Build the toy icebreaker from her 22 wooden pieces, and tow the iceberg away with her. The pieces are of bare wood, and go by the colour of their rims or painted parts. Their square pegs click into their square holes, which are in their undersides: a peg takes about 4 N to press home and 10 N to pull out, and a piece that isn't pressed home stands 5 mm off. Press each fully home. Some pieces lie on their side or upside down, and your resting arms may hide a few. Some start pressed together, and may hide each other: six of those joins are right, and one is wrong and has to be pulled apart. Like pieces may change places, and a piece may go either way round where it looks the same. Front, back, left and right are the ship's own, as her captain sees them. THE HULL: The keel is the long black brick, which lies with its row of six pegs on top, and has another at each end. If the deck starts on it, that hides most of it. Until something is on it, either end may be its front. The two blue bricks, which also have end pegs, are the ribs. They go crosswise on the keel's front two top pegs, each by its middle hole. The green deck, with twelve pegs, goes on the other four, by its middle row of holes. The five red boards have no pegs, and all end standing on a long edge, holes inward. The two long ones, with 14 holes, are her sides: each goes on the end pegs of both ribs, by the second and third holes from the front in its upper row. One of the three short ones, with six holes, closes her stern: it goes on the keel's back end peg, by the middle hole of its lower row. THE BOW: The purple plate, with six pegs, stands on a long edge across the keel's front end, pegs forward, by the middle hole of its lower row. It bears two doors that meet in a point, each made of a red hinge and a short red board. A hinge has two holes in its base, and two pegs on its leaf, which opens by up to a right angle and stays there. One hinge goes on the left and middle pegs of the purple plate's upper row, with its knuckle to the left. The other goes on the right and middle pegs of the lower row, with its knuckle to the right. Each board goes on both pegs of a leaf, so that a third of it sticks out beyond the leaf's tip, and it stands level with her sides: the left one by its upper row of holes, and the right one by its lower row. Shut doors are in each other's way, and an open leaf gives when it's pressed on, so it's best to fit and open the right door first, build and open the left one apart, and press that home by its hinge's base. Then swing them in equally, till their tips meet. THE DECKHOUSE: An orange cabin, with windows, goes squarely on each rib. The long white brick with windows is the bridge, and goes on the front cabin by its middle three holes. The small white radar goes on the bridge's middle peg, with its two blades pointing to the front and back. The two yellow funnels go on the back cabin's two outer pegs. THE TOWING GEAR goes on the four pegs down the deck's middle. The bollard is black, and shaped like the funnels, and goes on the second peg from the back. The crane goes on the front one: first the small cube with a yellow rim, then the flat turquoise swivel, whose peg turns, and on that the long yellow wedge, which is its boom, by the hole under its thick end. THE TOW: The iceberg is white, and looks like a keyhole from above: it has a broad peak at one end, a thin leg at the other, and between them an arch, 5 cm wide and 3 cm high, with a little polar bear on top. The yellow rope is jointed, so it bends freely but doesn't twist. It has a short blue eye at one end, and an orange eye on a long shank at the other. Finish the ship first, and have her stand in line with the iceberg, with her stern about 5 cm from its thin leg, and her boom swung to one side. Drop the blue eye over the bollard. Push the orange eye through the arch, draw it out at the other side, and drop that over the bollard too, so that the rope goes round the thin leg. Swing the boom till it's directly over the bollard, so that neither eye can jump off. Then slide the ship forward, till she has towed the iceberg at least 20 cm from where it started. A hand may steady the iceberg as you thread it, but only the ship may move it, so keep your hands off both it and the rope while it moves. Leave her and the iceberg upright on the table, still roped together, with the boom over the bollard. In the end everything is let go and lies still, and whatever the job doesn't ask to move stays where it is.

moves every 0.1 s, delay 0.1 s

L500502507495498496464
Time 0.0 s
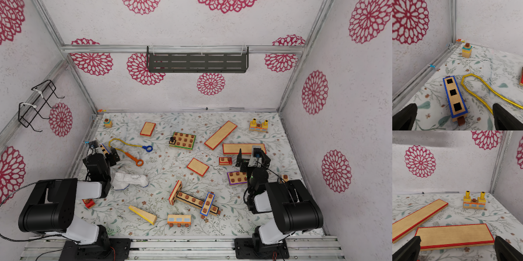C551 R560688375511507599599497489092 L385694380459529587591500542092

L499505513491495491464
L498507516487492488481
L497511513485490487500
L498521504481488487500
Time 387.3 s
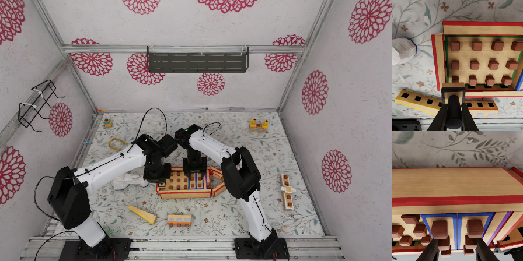C551 R498705348505597475600496503045 L461695341503600501600497504017

R494498498499501504490 L498502499
R494498498498501504490
R494498498498501504490
R494498498499501504490
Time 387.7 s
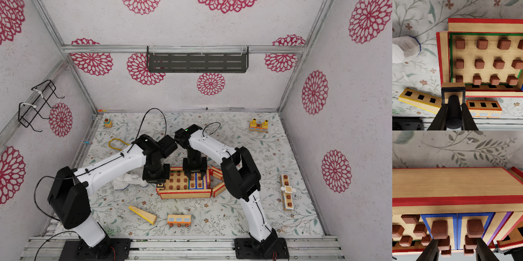C551 R498705348505597475600496503045 L460695340501600501600499504017

R494498498499501504490
R494498498499501504490
R494498498499501504490
R494498498499501504490
R495498499499501503490
R498495500500500501490 L500494501
R501492501501500499490 L500488500
R501492501 L500488500
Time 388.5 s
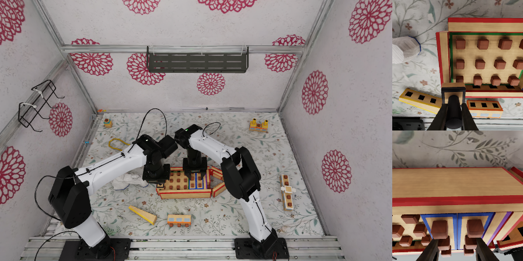C551 R498705348505597475600496503045 L460695340500600500600500503017

R501492501 L501489501
R501492501 L500493501
R501492501 L500494501
R501492501 L501494502
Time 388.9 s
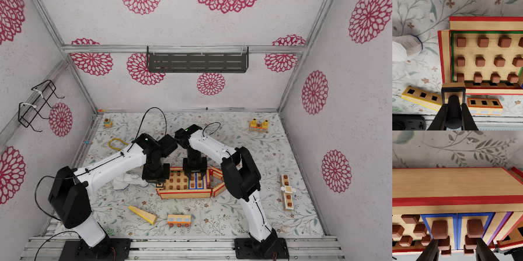C551 R498705348505597475600496502045 L460694340500600500600500503017

R500492501 L501494502
R501493501 L501495502
R501493501 L501496501
R501494501 L501497500
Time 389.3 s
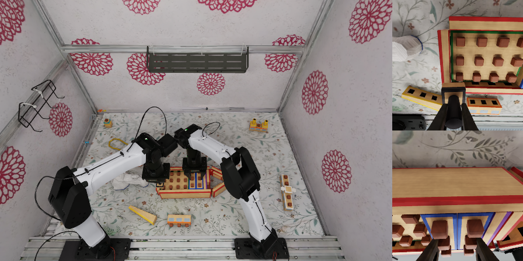C551 R498704348506597475600494501045 L460693340500600500600500503017

R500495500 L501497500
R500496500 L500498500
R499497500
R499497500
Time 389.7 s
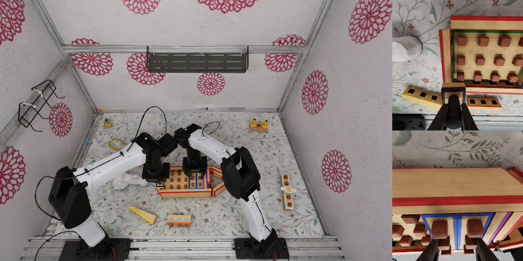C551 R498704348507597475600493502045 L460693340501600500600499503017

R499497500
R499497500
R499497500
R499497500
R499497500
R499497500
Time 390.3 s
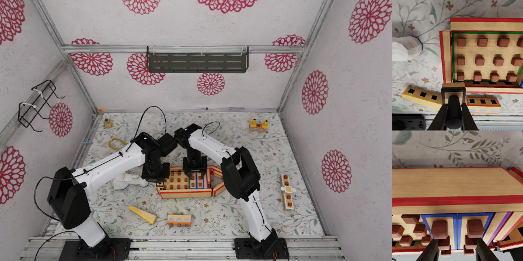C551 R498704348507597475600493502045 L460692340501600501600499503017

R499497500
R499497500
R501495502500500503490 L488501498
R503493503500499503490 L477501497500499501490
R504491503500499504490 L471502495
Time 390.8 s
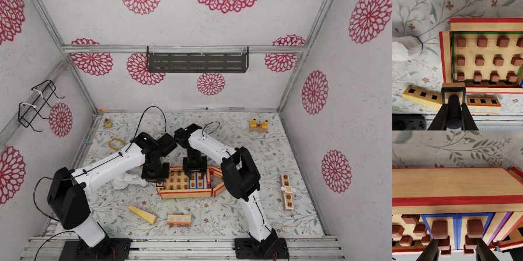C551 R498704348507597475600494503045 L459692340501600501600499503017

R504492502501499503490 L478502499
R501492500501501503490 L488504500
R498493497501502503490 L495505500
R495495494500504502490 L496506500
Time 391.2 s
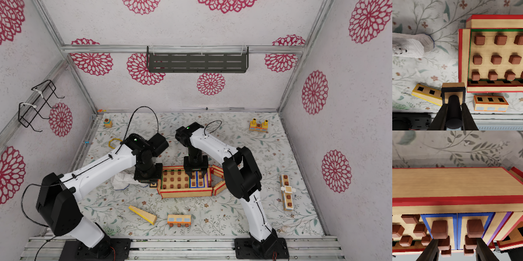C551 R498702349504597475600497504045 L453691339502600502600498503017

R493497492500506502490 L496505500
R492499492500508501490 L496505500
R491500491500509501490 L497505501
R492502492500507501490 L498503502
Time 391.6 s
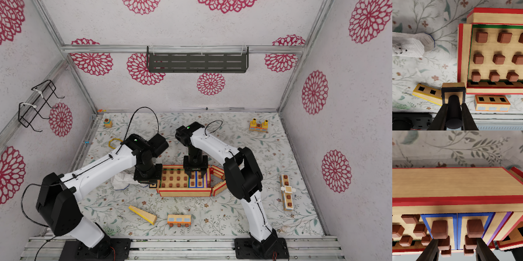C551 R498701348503597475600497500045 L453692338501600501600499503017

R493504493500505501490 L499502502
R495507496501504501490 L500502502
R496509498501503500490 L500502501
R496510499501503499490 L500502501
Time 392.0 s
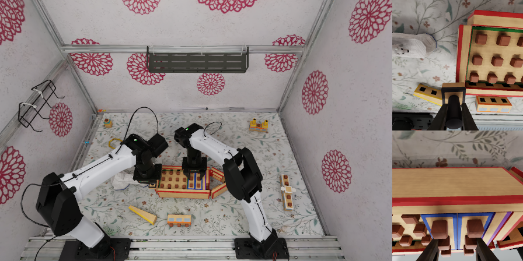C551 R497702347502596474600497496045 L452692339501600501600499503017

R496510499 L500502500
R496511499
R497512499
R498511499
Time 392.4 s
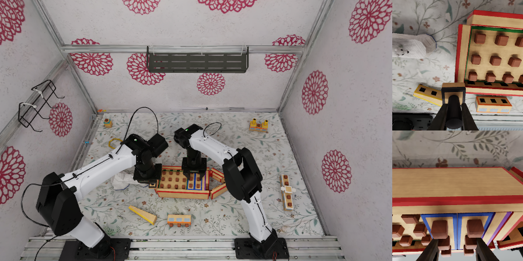C551 R496703347502597474600497496045 L452692339500600501600500503017

R498510499
R498509499
R498509499
R498507499
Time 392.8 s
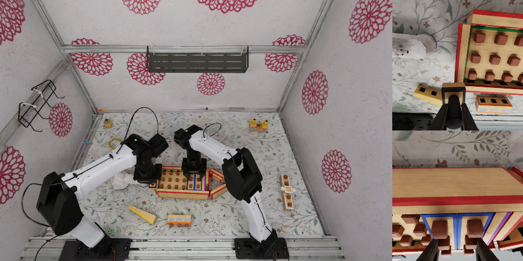C551 R496704347502597474600497495045 L452692339500600501600500503017

R498504500
R499502501
R500502501
R500502501
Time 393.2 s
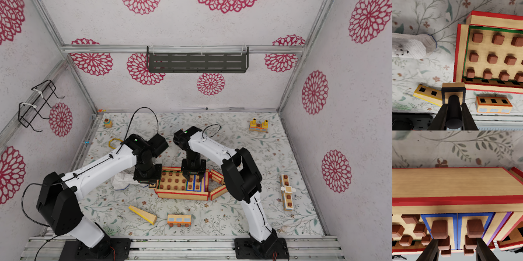C551 R496705346502597475600496494045 L452692339500600501600500503017

R500502501
R500502501
R500502501
hold
R500502501
R500502501
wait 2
R500502501500500499519
R500502501500500499519
R500502501500500499518
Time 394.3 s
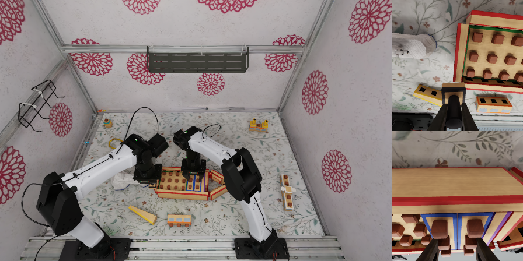C551 R496705346502597475600496494053 L452692339500600501600500503017

hold
hold
hold
hold
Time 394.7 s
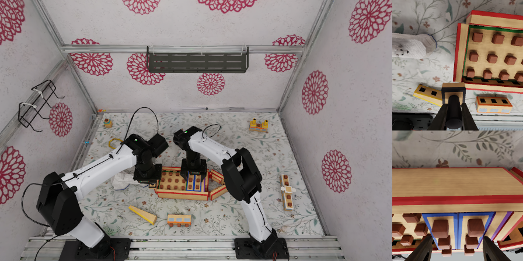C551 R495705346502597475600497494063 L452692339500600501600500503017

R501502499
R501502499
R501502499
R501502499
R502495502
R503487505
R504480507
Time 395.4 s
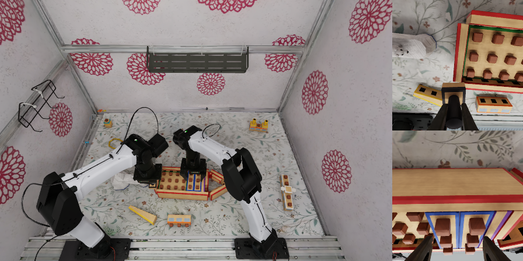C551 R495703347501597476600497494063 L452692339500600501600500503017

R507477506498499499500
R518481513502499501500
R528486521505500502500
R536487530509501504500
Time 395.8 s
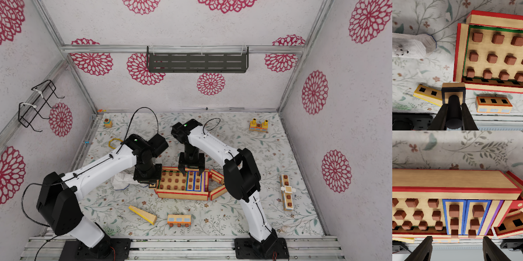C551 R495697351499598478600500495063 L452692339500600501600500503017

R529486525509501504500
R524484529514499506500
R523487534516499506500
R526489539518499506500
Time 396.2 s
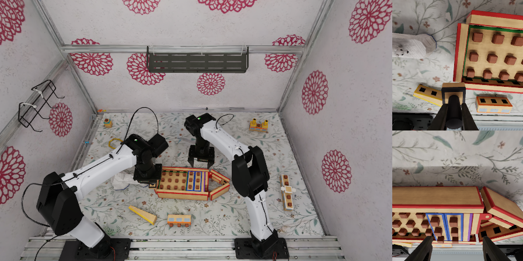C551 R503695359494599485600505492063 L452692339500600501600500503017

R522491534515499505500
R525489535516500504479 L511499507500501499490
R526487536518499504479 L521497513500503498490
R530486539520500504488 L531495520501504496490
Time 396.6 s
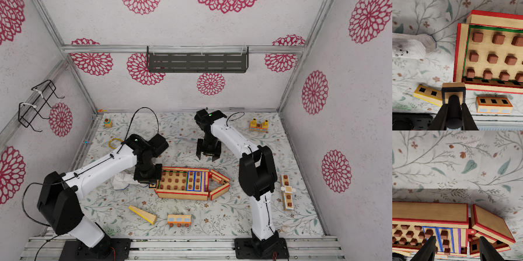C551 R510694368490599495599509491048 L453693340500600500600500503017

R524486532517500503500 L527492516502504496490
R525488536517500502500 L527494514502504495490
R525491538518500501500 L528498514502505494490
R528493542519500500500 L532502518502505494490
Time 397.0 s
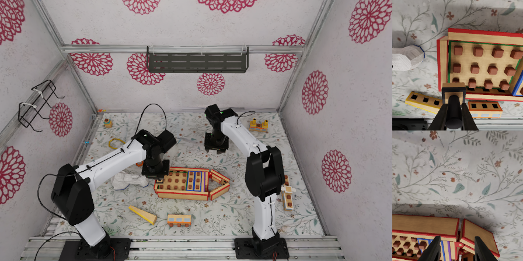C551 R517693378487599509599513491043 L461693345501600501600499500017

R523493533516500500500 L527501514502505494490
R526490536517501500500 L520504510502504495490
R528489537518501499500 L513506506502503495490
R533489541519501499500 L511510505502502496490
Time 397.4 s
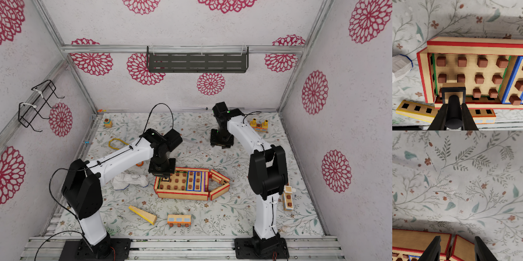C551 R524694386488597519599514492043 L466696348503600502600497497017

R528488534517501499500 L509511503501502497490
R529488535517501498500 L507507502500501497490
R530490536518501497500 L507503502500501497490
R534491541519502496500 L506500501500501497490
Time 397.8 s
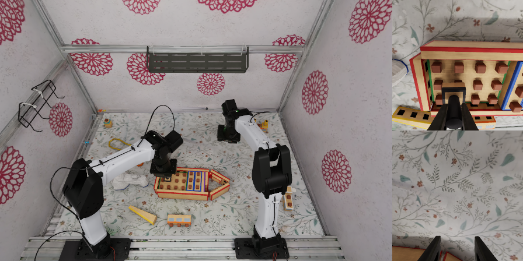C551 R532694395489595530599514491043 L466698349504600503600496497017

R527491533516501497500 L505500500
R531492535516502496500 L505500500
R532496536515502496500 L504500500
R537500539516503495500 L503500500
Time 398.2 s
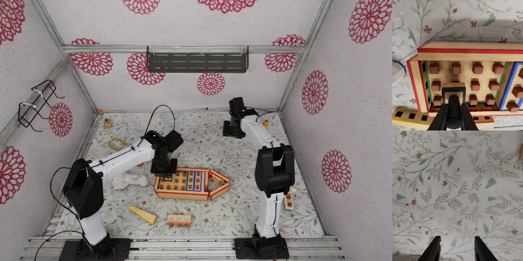C551 R540692403492591541599513491043 L467698349506600503600494496017

R532502532513503495500
R534506532512503494500
R535506532512503494500
R541506536514503493500
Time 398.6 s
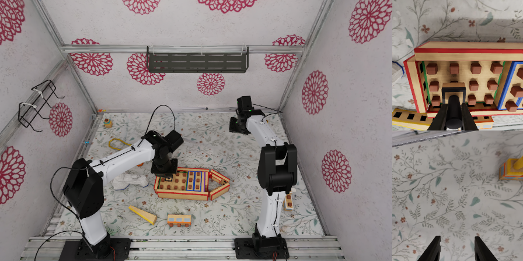C551 R549693411496586550599511489042 L468699349506600502600494496017

R534504529512503494500
R536506530512503494500
R536507532512503494500
R538510535512503493500
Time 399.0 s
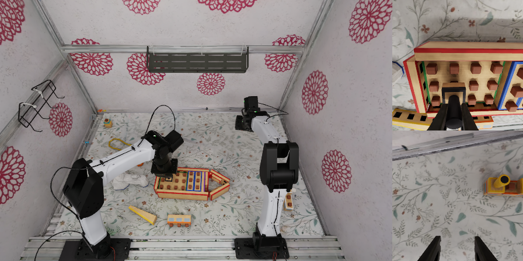C551 R557695417501583556599508487042 L468699349506600502600494496017

R532508530511503494500
R532503528511503494500
R529495526512503494500
R527494525512502494500
